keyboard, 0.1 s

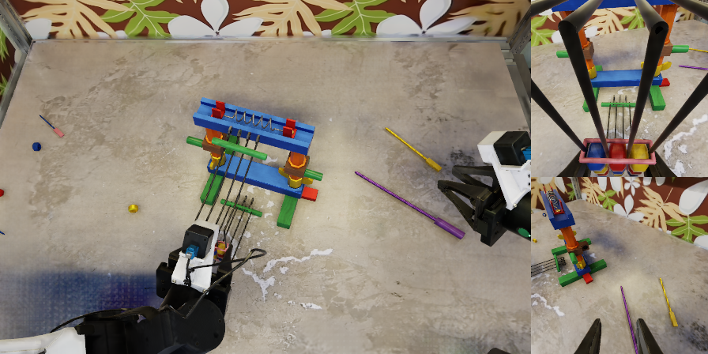R 263 535 281, -59 41 69, 76 1 65, 31. L -85 611 207, 27 39 88, 95 5 -31, 43. Camera 720, -1 88 48, 100 1 0

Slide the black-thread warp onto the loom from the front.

L> f2 w2 x43
